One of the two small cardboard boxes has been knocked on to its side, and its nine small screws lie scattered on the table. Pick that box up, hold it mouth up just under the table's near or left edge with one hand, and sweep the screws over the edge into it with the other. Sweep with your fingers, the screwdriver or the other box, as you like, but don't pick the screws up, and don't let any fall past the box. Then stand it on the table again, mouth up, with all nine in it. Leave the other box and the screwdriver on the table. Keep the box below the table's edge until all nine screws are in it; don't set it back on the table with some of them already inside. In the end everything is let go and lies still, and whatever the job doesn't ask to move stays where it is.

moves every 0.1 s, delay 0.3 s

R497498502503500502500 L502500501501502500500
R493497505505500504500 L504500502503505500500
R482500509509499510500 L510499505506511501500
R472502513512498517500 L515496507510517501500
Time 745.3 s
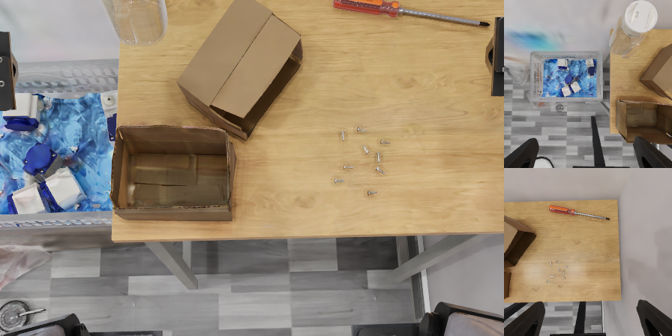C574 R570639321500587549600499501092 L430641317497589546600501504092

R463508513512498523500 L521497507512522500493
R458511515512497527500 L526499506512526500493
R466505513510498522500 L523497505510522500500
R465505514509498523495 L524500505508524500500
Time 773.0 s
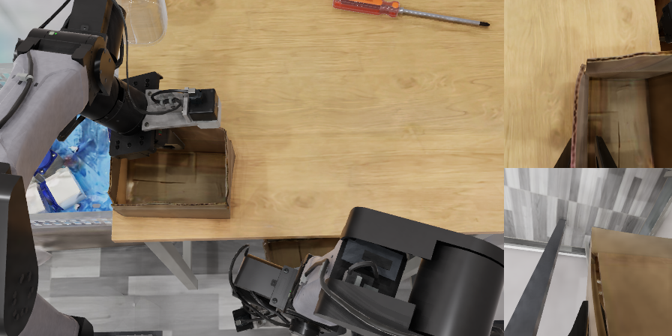C574 R521744271509599513473490596006 L476701320551586497497498400019

R480501474496505498495 L489455507505501497509
R483496473496506498495 L486455504506502497509
R485495473496506497495 L485458503505502497505
R486479477494505499495 L477456504510502497500
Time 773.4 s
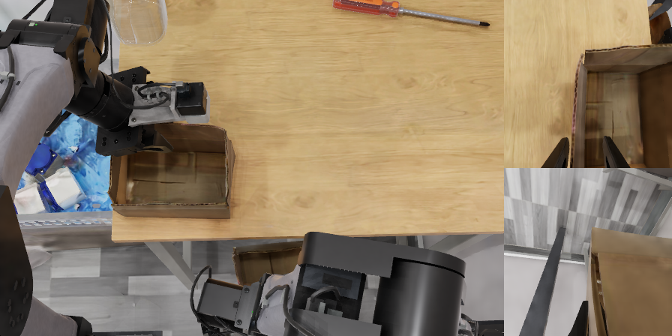C574 R511744266508599513474489596006 L472693320550586498499498400038

R489463481493505499495 L470455506513503497500
R496453487492504500495 L475461505513503497500
R498450490492503501495 L485468505511504497500
R506455491492502499495 L495476503508505497500
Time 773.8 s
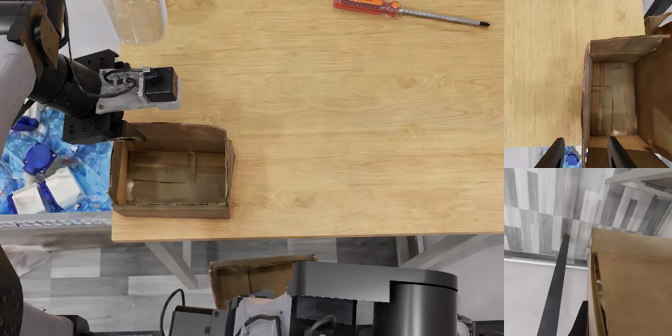C574 R504738261508599511475491596006 L463683321550586504500505400042

R512472492493501495495 L500481503506504497500
R511472493493501496495 L503483505505503497500
R507468493492501497495 L505484505505502497500
R503458493492501500495 L506485506505501496500
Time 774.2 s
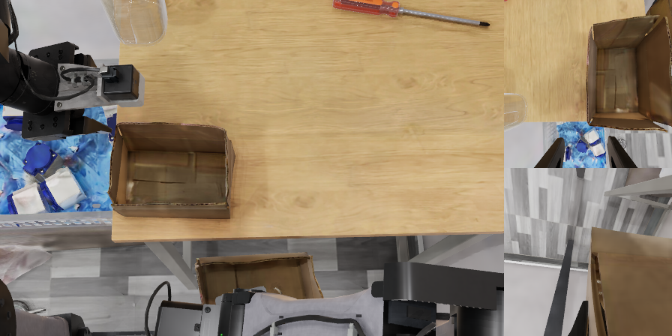C574 R501723259502600508477493597006 L456678321549586509498511401042

R500467494493500501495 L507485506505501496500
R505468494493500500495 L507485506504501496500
R510467494492499498495 L507485506504501496500
R509459495492499499495 L507486506504501496500
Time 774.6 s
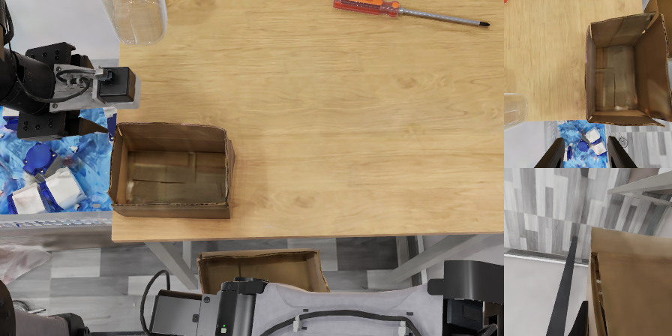C574 R501711259501600504478496597006 L456678321549586509497512401042

R504467495493499501495 L507486507504500496500
R515472498494499500495 L507485507504500496500
R527477502494499498495 L507486507504500496500
R533473506495500498495 L507486507504500496500
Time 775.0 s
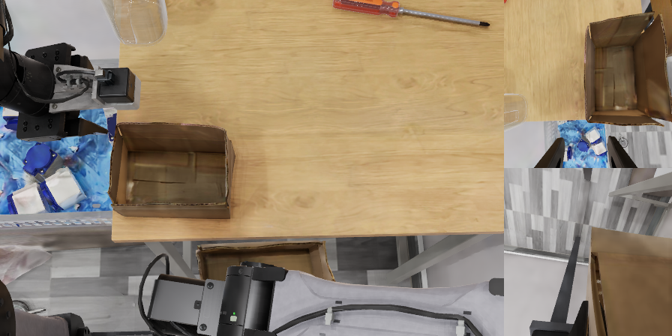C574 R502700260500600501477499597006 L456678320550586508496512401042

R523479502496499499495 L507485507505500496500
R523484506496498498495 L507485507504500496500
R524488513497498498495 L507486507504500496500
R529487522 L507486507504500496500
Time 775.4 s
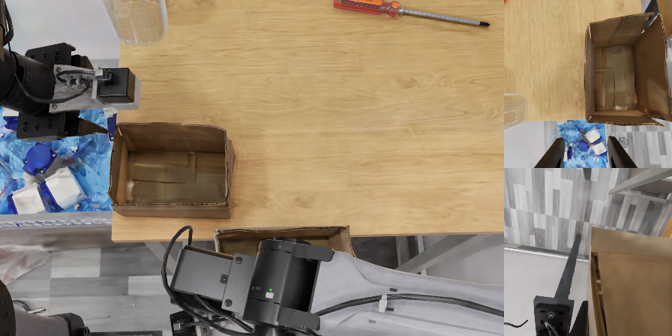C574 R510692264501600500479500598006 L456678320550586508496512401042

R521489514498497500495 L507486507504500496500
R516495518499495499495 L507486507504500496500
R512502526500495498495 L507486507504500496500
R512505537500496499495 L507487506504500496500
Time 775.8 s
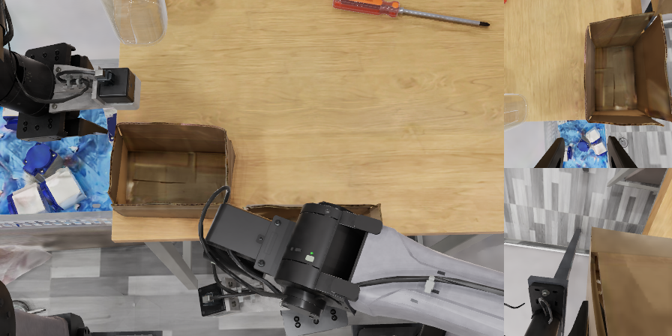C574 R518689271502600499482501598006 L456678320550586508496512401042

R511507542501496499495 L506491503503500497500
R506508544502494501495 L505494501
R502508547504494503495 L504496501
R496505537504494504495 L504497501
